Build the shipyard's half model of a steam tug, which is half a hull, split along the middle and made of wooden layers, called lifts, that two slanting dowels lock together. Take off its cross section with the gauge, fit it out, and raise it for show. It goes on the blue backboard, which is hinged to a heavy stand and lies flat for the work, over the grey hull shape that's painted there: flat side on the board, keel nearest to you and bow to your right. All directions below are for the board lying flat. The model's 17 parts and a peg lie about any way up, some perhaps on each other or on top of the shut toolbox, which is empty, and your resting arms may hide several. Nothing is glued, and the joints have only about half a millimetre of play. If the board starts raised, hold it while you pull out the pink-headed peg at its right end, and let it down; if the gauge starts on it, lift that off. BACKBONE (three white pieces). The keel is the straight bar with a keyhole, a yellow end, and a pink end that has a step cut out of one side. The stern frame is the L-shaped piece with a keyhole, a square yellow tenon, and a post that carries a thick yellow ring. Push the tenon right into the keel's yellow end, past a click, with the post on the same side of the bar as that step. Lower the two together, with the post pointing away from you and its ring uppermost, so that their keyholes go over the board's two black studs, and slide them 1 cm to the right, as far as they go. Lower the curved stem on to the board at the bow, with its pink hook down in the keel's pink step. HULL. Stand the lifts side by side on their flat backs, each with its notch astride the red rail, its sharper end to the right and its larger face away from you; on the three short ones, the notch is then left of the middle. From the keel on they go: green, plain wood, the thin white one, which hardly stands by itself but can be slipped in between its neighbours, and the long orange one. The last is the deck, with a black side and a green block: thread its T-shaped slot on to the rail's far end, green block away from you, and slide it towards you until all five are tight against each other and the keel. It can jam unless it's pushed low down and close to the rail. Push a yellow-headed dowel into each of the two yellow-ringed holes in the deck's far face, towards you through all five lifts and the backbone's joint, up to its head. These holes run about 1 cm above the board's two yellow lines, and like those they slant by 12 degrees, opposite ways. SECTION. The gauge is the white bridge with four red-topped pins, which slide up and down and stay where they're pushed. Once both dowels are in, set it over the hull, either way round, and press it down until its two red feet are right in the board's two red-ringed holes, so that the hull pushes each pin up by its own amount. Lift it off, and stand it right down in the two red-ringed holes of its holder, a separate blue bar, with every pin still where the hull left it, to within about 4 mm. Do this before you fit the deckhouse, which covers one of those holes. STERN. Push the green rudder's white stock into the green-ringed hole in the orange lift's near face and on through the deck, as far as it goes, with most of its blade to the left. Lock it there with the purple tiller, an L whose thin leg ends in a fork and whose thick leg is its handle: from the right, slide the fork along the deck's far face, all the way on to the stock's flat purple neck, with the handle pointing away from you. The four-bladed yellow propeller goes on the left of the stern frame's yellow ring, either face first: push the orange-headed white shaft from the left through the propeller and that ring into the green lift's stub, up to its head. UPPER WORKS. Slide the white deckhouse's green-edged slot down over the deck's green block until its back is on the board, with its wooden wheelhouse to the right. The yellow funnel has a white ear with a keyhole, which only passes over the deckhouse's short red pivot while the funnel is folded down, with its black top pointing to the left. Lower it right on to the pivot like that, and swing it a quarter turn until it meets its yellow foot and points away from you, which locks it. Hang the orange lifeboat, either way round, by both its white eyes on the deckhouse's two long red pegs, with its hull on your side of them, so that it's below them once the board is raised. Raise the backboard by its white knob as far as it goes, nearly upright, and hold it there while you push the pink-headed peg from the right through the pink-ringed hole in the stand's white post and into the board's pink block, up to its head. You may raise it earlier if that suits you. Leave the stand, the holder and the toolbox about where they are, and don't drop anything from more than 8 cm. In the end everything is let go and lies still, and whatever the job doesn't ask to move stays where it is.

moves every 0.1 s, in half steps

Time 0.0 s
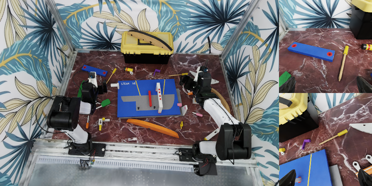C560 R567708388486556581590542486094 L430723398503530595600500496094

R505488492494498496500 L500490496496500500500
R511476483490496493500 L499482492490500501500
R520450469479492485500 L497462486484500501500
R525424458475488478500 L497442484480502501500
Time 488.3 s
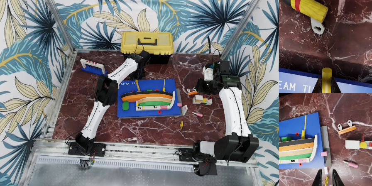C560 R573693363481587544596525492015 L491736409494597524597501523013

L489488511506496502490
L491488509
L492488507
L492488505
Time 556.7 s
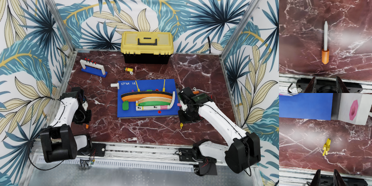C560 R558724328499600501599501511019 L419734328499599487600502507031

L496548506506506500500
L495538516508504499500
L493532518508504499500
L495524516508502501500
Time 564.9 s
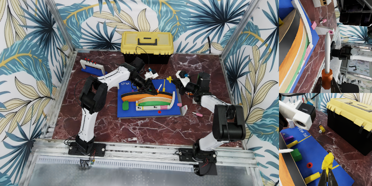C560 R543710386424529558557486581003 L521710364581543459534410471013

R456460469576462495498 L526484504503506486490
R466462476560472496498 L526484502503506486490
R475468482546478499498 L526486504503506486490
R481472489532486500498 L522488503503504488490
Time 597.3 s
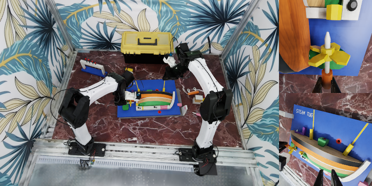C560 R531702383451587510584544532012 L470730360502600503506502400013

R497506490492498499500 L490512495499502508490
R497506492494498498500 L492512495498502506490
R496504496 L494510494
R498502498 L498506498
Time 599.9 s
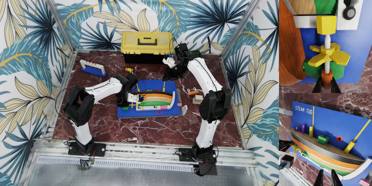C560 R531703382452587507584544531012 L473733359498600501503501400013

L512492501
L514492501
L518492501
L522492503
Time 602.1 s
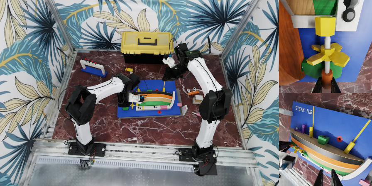C560 R531703382452587507584544531012 L473733358494600500505500400013

L513490513503500490490
L513496513503500490490
L513498513503500490490
L515500511503502490490
L517504511503502490490
L521502509503502490490
L522500507503502490490
L522500507503502490490
L522500507503502490490
L522500507503502490490
L522500507503502490490
L522500507503502490490
L522500507503502490490
L522500507503502490490
L522500507503502490490
L512500507503502490490
L503500508503500490490
L503500508503500490490
L496500506503500490490
L490500507503500492490
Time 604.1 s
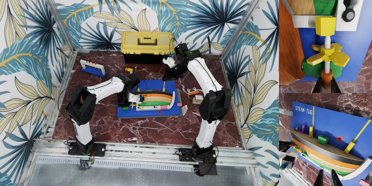C560 R531703382452587507584544531012 L473733358495600499505500400013

L486500507505500492490
L480498507506500494490
L474496506506500494490
L470496504
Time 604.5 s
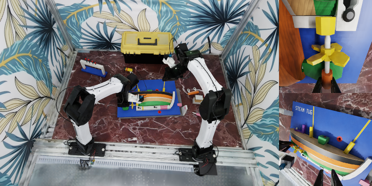C560 R531703382452587507584544531012 L473733358499600500504500400013

L470496502
L468496498
L462500496501500508490
L462500496501500510490
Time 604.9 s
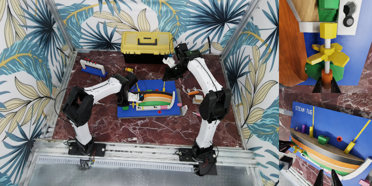C560 R531703382452587507584544531012 L474733359503600502503501400013

L462500494501498510490
L460500495501498510490
L462500494499498510490
L470500496499500510490
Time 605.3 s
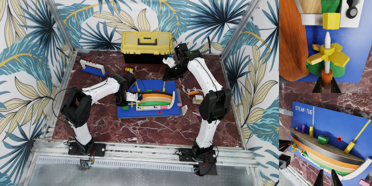C560 R531703382452587507584544531012 L472732360503600503504503400013

L480502495499500510490
L485504491497502508490
L489504491496500506490
L493504492
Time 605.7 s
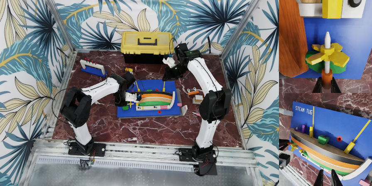C560 R531703382452587507584544531012 L470732359499600503504503400013

L498502494
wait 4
L508500499
L512498497
L510498499
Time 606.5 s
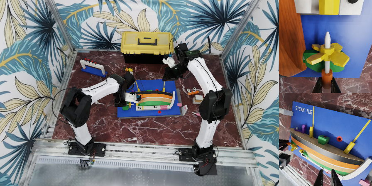C560 R531703382452587507584544531012 L469732359499600502504502400013

L510498499
L508498501
L508498501
L508498503
L508498503
L508498503
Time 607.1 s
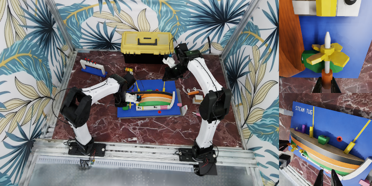C560 R531703382452587507584544531012 L470732358498600502504502400013

L508498503
L506500504
L504502502
hold
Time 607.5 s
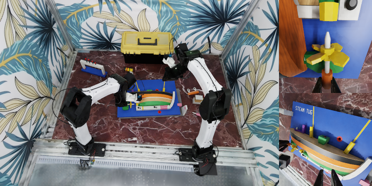C560 R531703382452587507584544531012 L471732359499600502505502400013

hold
hold
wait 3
L504500500
L508500501
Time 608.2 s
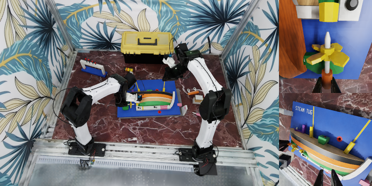C560 R531703382452587507584544531012 L471732359499600502504502400013

L510500501
L508500499
L506500500
L506500500
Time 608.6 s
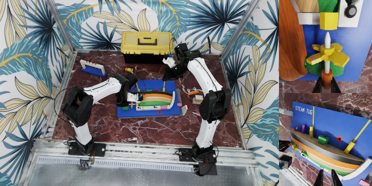C560 R531703382452587507584544531012 L472732359499600502504502400013

L508500499
L508502497
L510502497
L510502497
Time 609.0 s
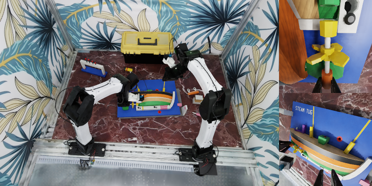C560 R531703382452587507584544531012 L474732359499600502504502400013

L512502499
L512502499
L508502499
hold
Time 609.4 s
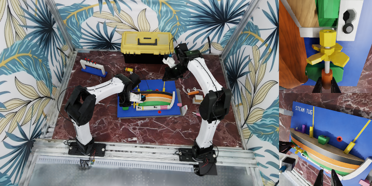C560 R531703382452587507584544531012 L476732359499600502504502400013

hold
hold
L508500501
L520500501498500498490
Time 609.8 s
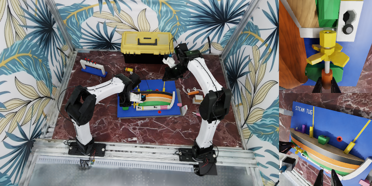C560 R531703382452587507584544531012 L476732359499600502504502400013

L530500502
L534500504500500496490
L534500504502500494490
L536498504502500494490
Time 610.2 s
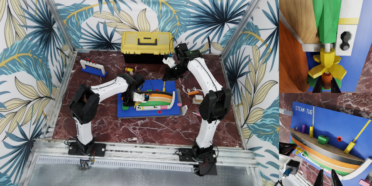C560 R531703382452587507584544531012 L481733359500600501504501400013

L545494509505500486490
L551492513507502482490
L549492513507502478490
L549492513507502480490
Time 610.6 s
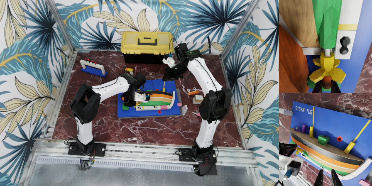C560 R531703382452587507584544531012 L482732359500600501504501400013

L549492513507504480490
L549492513507504480490
L549492513507504480490
L539494512505502484490
L529496508505502488490
L523496509503502490490
L516498507503502492490
L510498505502500494490
L504500504502500498490
L500502502500500500490
L496502502
L496502502
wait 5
R500500500500500500535 L498502500500500500514
R500500500498500500535 L498502500500500500509
R500500500500500500519 L500502500500500500507
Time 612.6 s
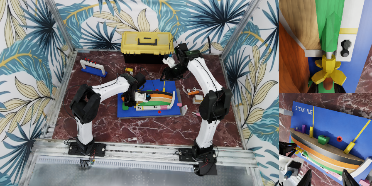C560 R531703382452587507584544531046 L484732359502600502505502400023

L494502498
L492502497
L490502497
L492502497
L492502495
L492502497
R524502494507490492500 L492482497
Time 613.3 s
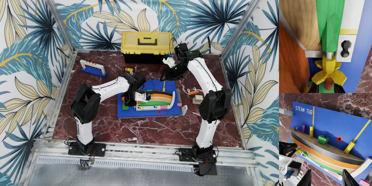C560 R531703382452587507584544532046 L483733359501600501505501400022

R549502489515478483500 L492460497
R591504480524458470500 L480438505502484496500
R626502470531442458500 L467418518507466486500
R646492461533428450500 L447412523511444477500
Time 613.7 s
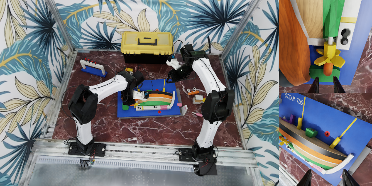C560 R543705381460591508581531549046 L479727360501600501512501401022

R649486454533416446500 L436408528512428469500
R649490452524408444500 L433420522510422467500
R649498448514406443500 L433432520508420467500
R649502446504402446500 L437438520508420465500
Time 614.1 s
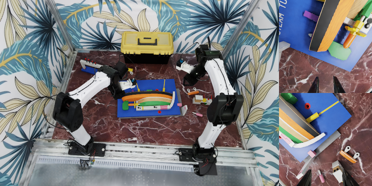C560 R566704378479597509561505579046 L466715365512599510549503413022

R649504444497400448500 L439436524508420463500
R635536445491406454500 L440432526510420463500
R621570448487412459500 L442430530512420461500
R578582461488434471500 L442432528512420463500
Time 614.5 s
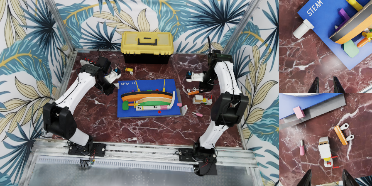C560 R587712371496600499526502596046 L454707368520596521580496440022

R543570481497456480500 L442432530514420463500
R518552501505474488500 L448434529514426465500
R512552503505484490500 L454436531516432467500
R510536501505490492500 L464442530516444471500
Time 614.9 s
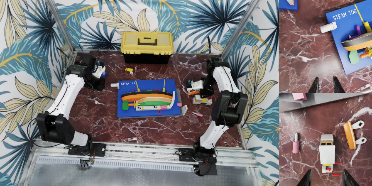C560 R590723370500600498513503599046 L444700370522593531596486474022

R508524501503494492500 L472446530516454475500
R508516499504496494500 L482452527517466479500
R506516496502496494500 L490454525517476483500
R505518490498496494500 L498456524517484489500
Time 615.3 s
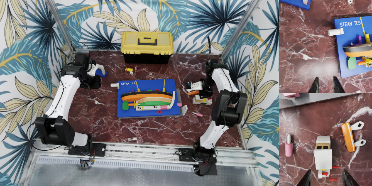C560 R590726371501600500512500599046 L440698371522591535598480491022

R505518488498498494500 L501460522517490491500
R505518488498498494500 L503460522518494493500
R503522486496498494500 L503460522518496495500
R505522488496498494500 L503460522518498495500
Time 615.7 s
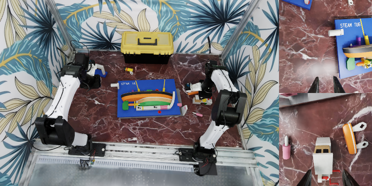C560 R590728371501600501512499599046 L440698372522591535597479493022

R505526488496498494500 L503462522518498495500
R503522488496498494500 L503468518516498495500
R503516486494498496500 L501478512512498497500
R503510488494498496500 L500490506506500498500
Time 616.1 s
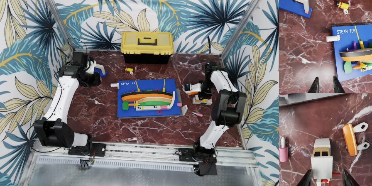C560 R590730371501600502512498599046 L440693374524588542597477492022

R503510486494498496500 L500498504
R503510486494498496500
R503510484494498496500
R503508486494498496500
